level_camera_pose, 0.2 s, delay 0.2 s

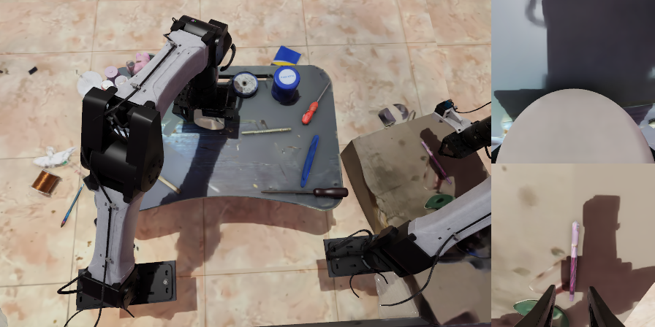R 590 770 250, 0 100 -2, 89 1 46, 33. L -75 679 291, -1 98 -22, 99 -1 -12, 94. Camera 966, 3 97 26, 100 -3 0
R648693313500600498589501546033 L481670323499598478599499488094

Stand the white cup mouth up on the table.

R648693312500600498589501546032 L483667326501598519600501492095
